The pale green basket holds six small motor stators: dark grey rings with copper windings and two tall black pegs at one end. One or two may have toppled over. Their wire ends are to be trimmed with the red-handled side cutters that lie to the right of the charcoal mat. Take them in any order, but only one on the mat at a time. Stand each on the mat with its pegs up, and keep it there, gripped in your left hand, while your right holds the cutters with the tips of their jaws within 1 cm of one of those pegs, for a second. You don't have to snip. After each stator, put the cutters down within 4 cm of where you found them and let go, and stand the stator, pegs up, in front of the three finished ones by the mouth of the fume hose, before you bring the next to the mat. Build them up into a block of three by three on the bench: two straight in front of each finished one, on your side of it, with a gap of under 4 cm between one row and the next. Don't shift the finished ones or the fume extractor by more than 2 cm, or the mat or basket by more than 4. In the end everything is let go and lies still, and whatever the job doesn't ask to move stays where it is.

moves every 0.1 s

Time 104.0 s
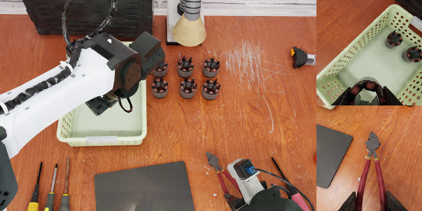C561 R546670286464574557585501552042 L468651336459582539572503569046

R482470503508479508500 L547496473504543496500
R482468504509479508500 L550493472504544494500
R483467504509480509500 L551494470504544494500
R483466505510480509500 L551496468503544494500
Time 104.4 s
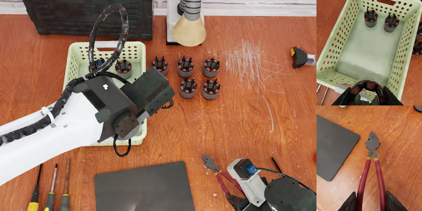C561 R546669286456574551577502563042 L478650323479582553594503533046

R482464505510480509500 L552497466503545494500
R483464505511480508500 L553496466503545494500
R483464505511479508500 L554495464503545493500
R484464505511479507500 L555493463503546492500
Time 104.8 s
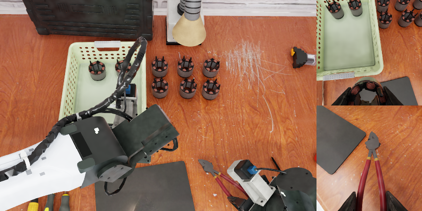C561 R547670285450575544569502573042 L488650310503583556599503490046

R485464505511479507500 L556493461503546491500
R485464504511477507500 L557491462503545490500
R486465504511477507500 L560490462504544488500
R486466504511476507500 L555503471504536487500
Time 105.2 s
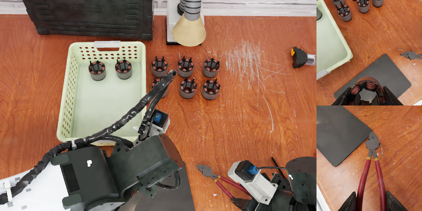C561 R548669284445576536558503581042 L499650297526583549587502450046

R487467504511475507500 L550515477505529486500
R488468505511475507500 L538528489504518487500
R489468505511474507500 L532532498504510487500
R490469505511474507500 L527536503503505488500
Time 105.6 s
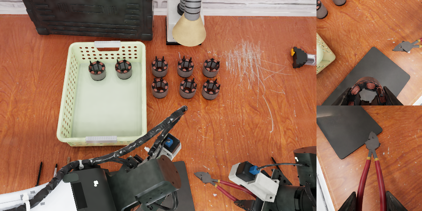C561 R548669284441577524543505590042 L503663293534583545578502437046

R490470505510474507500 L524538503502504489500
R491471506510475507500 L521529502502503490500
R492472507510476507500 L521519502502503490500
R489473511510478507500 L523509503502503489500
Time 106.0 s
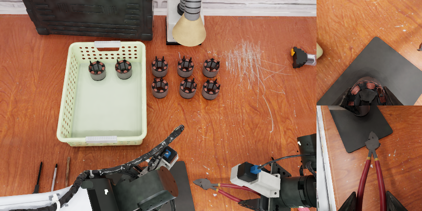C561 R549667283438578511525506597042 L501675292532584544578503437046

R486475514509480507500 L523506504502503489500
R481483511507485505500 L519509502501503491500
R478492506504490504500 L515512500500503492500
R480488506505494505500 L510509499500502495500
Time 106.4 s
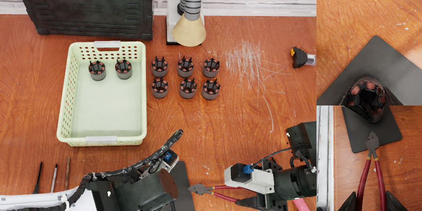C561 R546668283437578501510507599042 L502679292533584544578503437046

R486485510506498506500 L507504500500502497500
R492485511505501506500 L508502500500502497500
R492485510505500506500 L509502500500502497500
R492485509504500505500 L509502500500502497500
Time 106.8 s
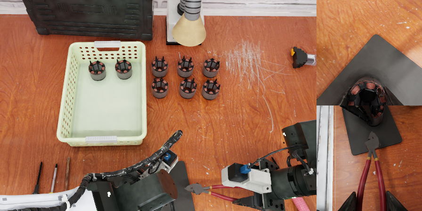C561 R545668284437577501510506599042 L502679292532584544578503437046

R492485508504500505500 L509502500500502497500
R493485508504500505500 L508502500500502497500
R493485509505499505500 L509502500500502497500
R493486508505499505500 L508502500500502497500
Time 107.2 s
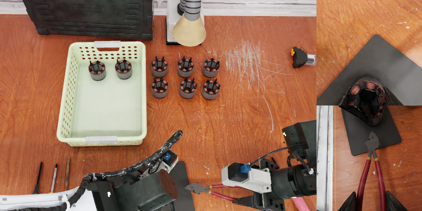C561 R545667284437577502511506599042 L502679292532584544578503437046

R493486508504499505500 L508502500500502497500
R494489506503499505500 L508502500500502497500
R495493503502499503500 L508502500500501497500
R497497500 L508502500500501497500
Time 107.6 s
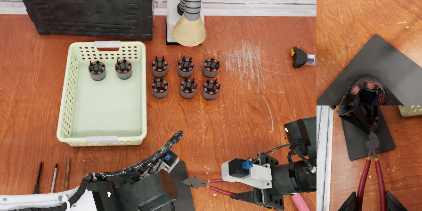C561 R543664286434575504510503599042 L502679292532584544577504436046

L508502500500501497500
L508502500500501497500
L508502501500501497500
L508502501500501497500
R490504508501503500500 L503503500500500499500
R480508516503506500500 L499504500500500501500
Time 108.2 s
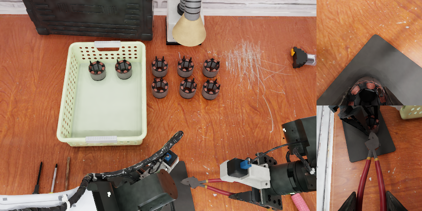C561 R541663287433574504509502600042 L502679292533584544577504436046

R475511514503505499500 L498504499
R478517511502505498500 L498504499
R488522503498504496500 L499504499
R495524497496503495500 L501503499
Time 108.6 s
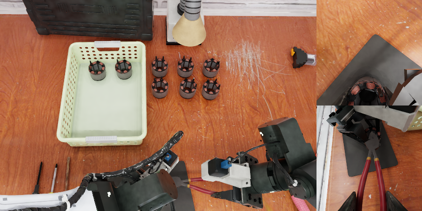C561 R533665287431572503507503600042 L502679292533584544577504436046

R501518500498503495500 L500503499
R503511502500503496500 L500503499
R504508505501503497500 L500503499
R504508505502502497500 L500504499
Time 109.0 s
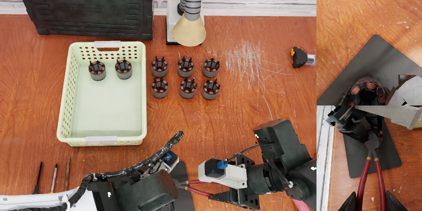C561 R532666286431572502508505600042 L502679292532584544577504436046

R505508504502502497500 L501503499
R505508504502502496500 L501503499
R505508504502502496500 L500503499
R505508504502502496500 L500503499
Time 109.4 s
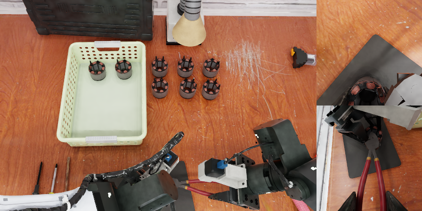C561 R532666287431573503508504600042 L502679292532583545577505436046

R504508503501502497500 L500503499
R504507501500501497500 L500503499
R503506500 L500503499
R502503500 L500503499
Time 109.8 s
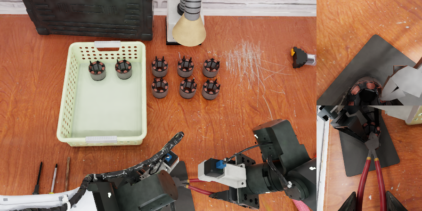C561 R533668288433574504509503600042 L502679292532583545577505436046

R501502499 L500503499
L500503499
L500503499
L500503499
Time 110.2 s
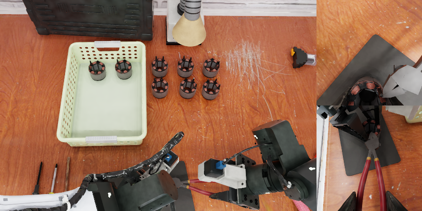C561 R533669287434575504510503599042 L502679292532583545577505436046

L500503499
L500503499
L500503499
L500503499
L500503499
L500503499
L500503499
R509491493498499501500 L500503499
R519482486496498501500 L500503499
R528486489495507500500 L499493500498500501500
R529491493496515499500 L498482501497500503500
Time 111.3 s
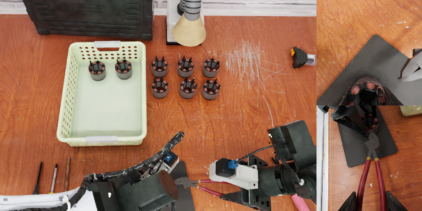C561 R540666287435576507516504599042 L502679292531584544577505436046

R520496504500526500500 L503471503498500501500
R514501511502535500500 L511460506500500496500
R511504513503540500500 L509467505501500495500
R510501517504542500500 L504477503501500496500
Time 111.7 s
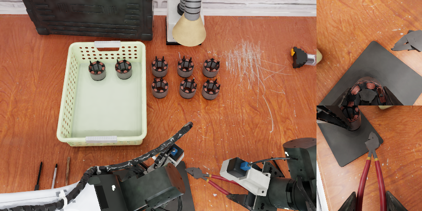C561 R544667287440575528542500591042 L504673293531585543577505436046

R510497519505541502500 L500486501
R511494521506540503500 L499489501
R512495521506538503500 L501487501501500496500
R512493520507536504500 L502487502501500496500
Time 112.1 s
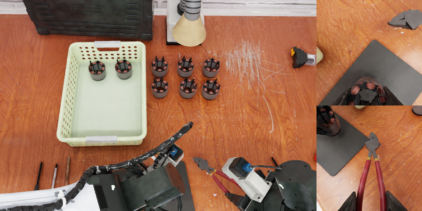C561 R545668287451574546566498575042 L503673293530585543576506436046

R511491520508535505500 L502487502501500496500
R511488520509535506500 L502487501501500496500
R511485521510536507500 L511480509500502496500
R510481521511537508500 L521475517499504497500
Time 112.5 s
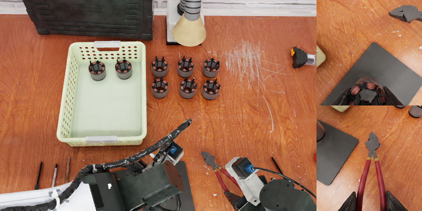C561 R545668287461573557581498558042 L504670294532584543576504435046

R510482519510538508500 L539477536499504497500
R510481518510538509500 L554483549500505495500
R510481517511539510500 L553499551499504499500
R508480515512540510500 L545508547497504501500
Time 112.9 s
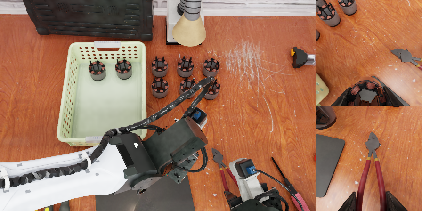C561 R547670287477573565594498535042 L518664310535583543576502435046

R507482513511539509500 L541506542497504501500
R507484511511538508500 L540503540498504500500
R503485512511536509500 L538502538498504500500
R497486511511533509500 L536503536498504501500
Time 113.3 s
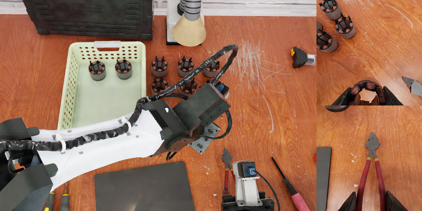C561 R546672286497574567600499505042 L531664325537583542575501434046

R501502510510523504500 L535505534499503500500
R508518507508513499500 L535505534499503499500
R509511508509507499500 L531515528501502497500
R506500508509504499500 L528524524502501496500
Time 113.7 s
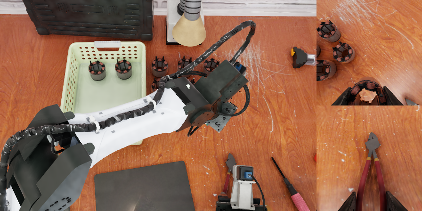C561 R547679285507575566600499491042 L541664336539581543574500433046

R500489510509502501500 L514538512500501500500
R500487510509501500500 L507545506498500503500
R501488509509501498500 L505531503
R503488509509501498500 L506516504
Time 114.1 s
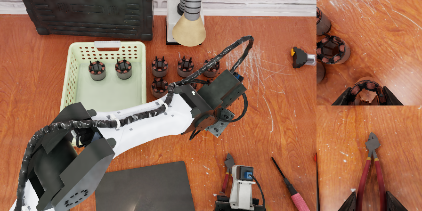C561 R546679286505575566600501491042 L541676337535584540574501433046

R503488509509501497500 L507505505
R503488509509501497500 L507503505
R503488509509501497500 L507503505
R503489509508501498500 L507503505
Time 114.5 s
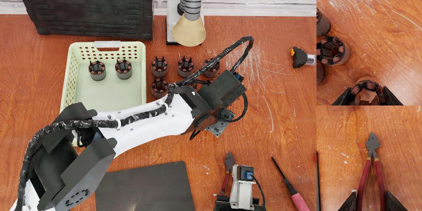C561 R546678286505573568600502490042 L542676338536584541574501433046

R502490508507501498500 L506504504
R503493506505501498500 L504503503
R502495504503500499500 L503501502
R502498502 L502498501
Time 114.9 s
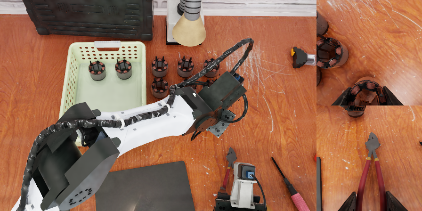C561 R546676288507569572599501490042 L543677338536584541574501433046

L502497501
hold
hold
hold
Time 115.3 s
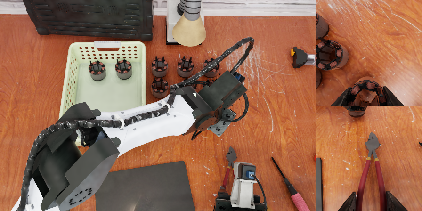C561 R546676288506569572599501490042 L543677338537583542574501433046

R501501499
R501502499
R501502499
R501502499
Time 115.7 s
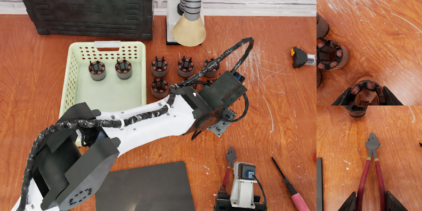C561 R546676288506569572600501490042 L543677338537583542574501433046

R500511499501500500500 L504501504500500499500
R499519500503500502500 L509502508501500498500
R501522500502501500500 L504513505500500499500
R500518499 L496525498498500502500
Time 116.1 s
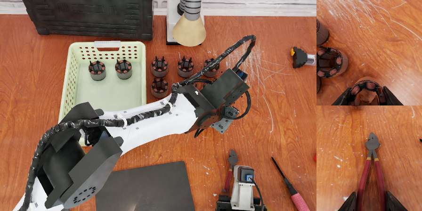C561 R549681288509569572599497491042 L546677341539582543574500433046

R496512500501501503500 L489532491496501506500
R498511500 L484537487493501509500
R500510498499500501500 L486531488494501508514
R500509496497500500500 L488524490495501507512
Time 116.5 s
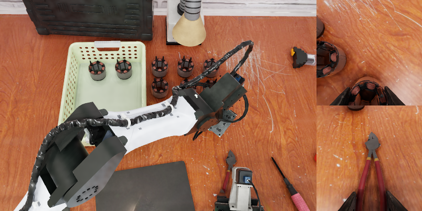C561 R548683288508568573600498490042 L545680340537583542574501433054

R501508495496500500521 L487523489494501507508
R500508495496500500521 L485524488494501508500
R503508494496501498514 L484508486494501508500
R506509494495501497500 L482492484494501509500
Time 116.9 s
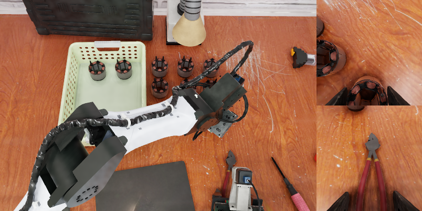C561 R548683288508568573600498490062 L544681339536584541574501433058

R506500493494503497500 L481468483494500508500
R506491493493504497500 L482441484496500506500
R504483493493506498500 L478416496501496500500
R501479494494506500500 L471404507505493496500
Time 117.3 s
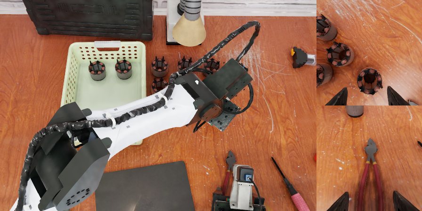C561 R548678288511567573599497488062 L542664339535584541575501434058

R498480495495506502500 L452431519507487496500
R496481497495506504500 L435464531506482498500
R499491496496504503500 L421497535503479501500
R503500496496503501500 L420513536502479502500
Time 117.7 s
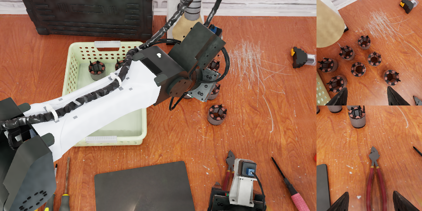C561 R545671289511567573599501485062 L524649350532578554585501447058

R506506495495502499500 L423512534503479501500
R505507495495502499500 L428502533504480499500
R504507495495502499500 L430493535506480497500
R503507495496502500500 L430490536507480497500
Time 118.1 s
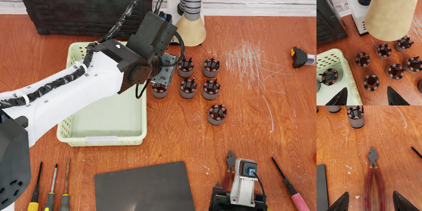C561 R546671289511567573599500485062 L501651363520575563594502467058

R503507495496502500500 L431497534507481497500
R503507495496502500500 L433504532506482498500
R502507495496501499500 L453519517502488499500
R502506495496501499500 L473528503499494501500
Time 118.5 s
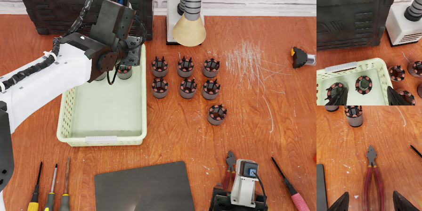C561 R547672288512568572599500483062 L481652374510570570599500485058

R501504496497500500500 L489525494497498501500
R500502498 L499520490497500501500
L500514491497500501500
L499515490496500502500
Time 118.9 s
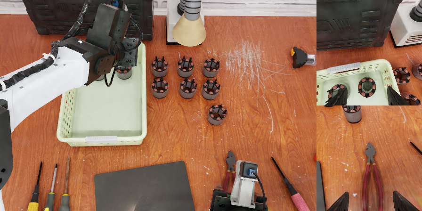C561 R547673288513570570599499483062 L480653375510569572599500486058

L498517489495500502500
L498517488495500502500
L499515489496500502500
L500510492497500502500
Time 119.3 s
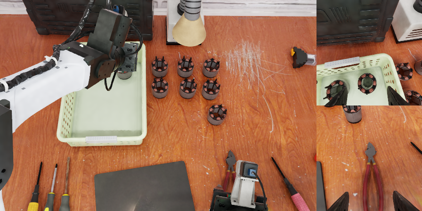C561 R547672288512570570599500483062 L480657373509571570599500486058

L500503496
L498501499
L497501499
L497501500
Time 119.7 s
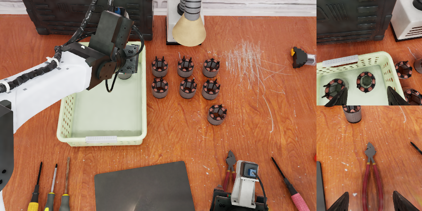C561 R547673287512570570599499483062 L480657372509572569599501486058

L498500500
hold
hold
hold
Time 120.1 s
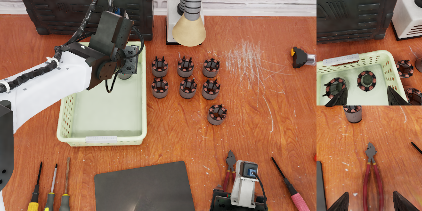C561 R547673288512570570599500483062 L480657372508572569599502486058

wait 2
L500504509
L499510517
L501510516
L500509512
L501503507
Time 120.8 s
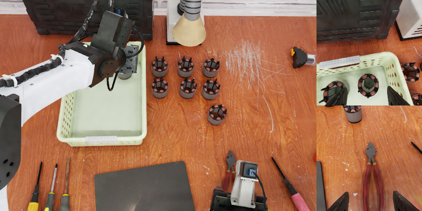C561 R547673288512570570599500483062 L479661374507573568599502487058

L503498506502502498500
L504498506502502498500
L504498506502502499500
L503499505
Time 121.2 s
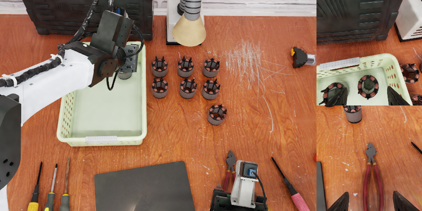C561 R547673288512570570599500483062 L479660375508572569599502487058

L503500504
L502501502
hold
hold
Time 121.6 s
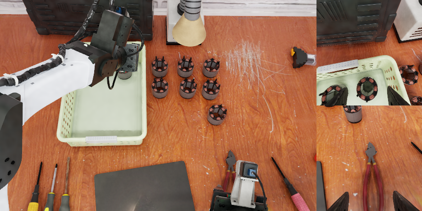C561 R547673288512570570599500483062 L480660376509572569599501486058

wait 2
R500513501500500502500 L501513502501500499500
R499526501501500504500 L502526504503500498500
R501530501501500503500 L501539502
R499527501500500502500 L498549496499500500500
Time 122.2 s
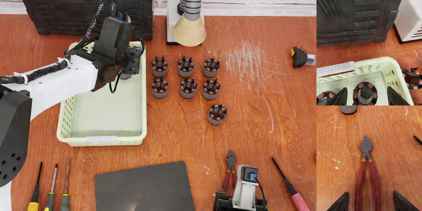C561 R549680287513570570599499483062 L481667377510570571599500486058

R497518501500500502500 L496545493497500501500
R500515501500500500500 L496535492497500501500
R498508501500500500494 L497516495
R496503501500500500494 L499504498
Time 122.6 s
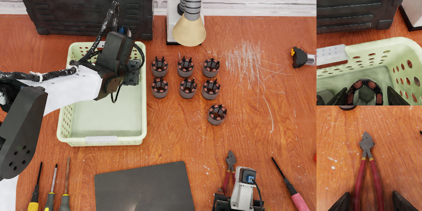C561 R549683288512569571599500483058 L480676376510572569599501485058

R497503499498500500488 L499501498500500500494
R498503499498500499492 L499501498500500500494
R498503499498500499495 L499501498
R498503499 L500502497
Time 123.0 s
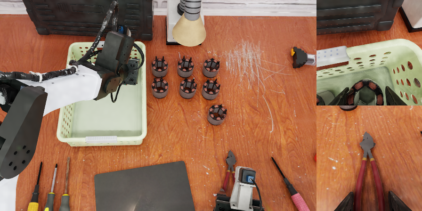C561 R549683288512569572599500483048 L480676377510572569599501486053

R498503499 L499502497
R498503498 L499502497
R498503498498500499494 L499502497499500500494
R499503498497500500494 L499502497499500500494
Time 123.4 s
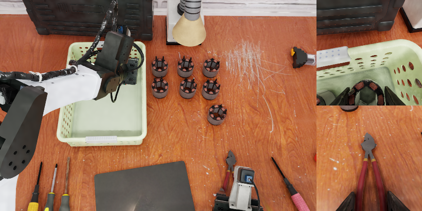C561 R548683288512568572599500483044 L479676377509572569599501486049

R500503497497500500488 L500502496499500500488
R501503497497500500488 L500502496499500500488
R502503497497500500488 L500502497499500500494
R502503497498500500494 L499502497499500500494
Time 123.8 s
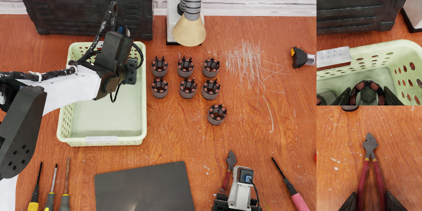C561 R548683288512569572599500483041 L479676377509571569599501486048

R502502497498500500494 L499502497499500501494
R502502498498500499494 L499502497499500501504
R502502498498500499504 L499502497
R502502498 L499502497
R502502498 L499502497
R502502498 L499502498
R502502498 L499502498
R502502498 L499502498
R502502498 L499502498
R502502498 L499502498
R502502498 L499502498
R502502498 L499502498
R502501498 L499502498
R502501498 L499502498
R505486500500500497500 L500478501501499500500
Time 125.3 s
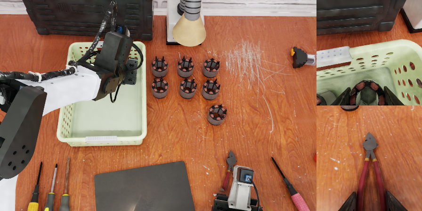C561 R548683288512569571599500483041 L479676377509571570599501486048

R507471501502499494500 L501455504503499499500
R502460504503496495500 L501450503502499499500
R492451510508493499500 L503447507503500498500
R484458516512486504500 L506452513508500496500
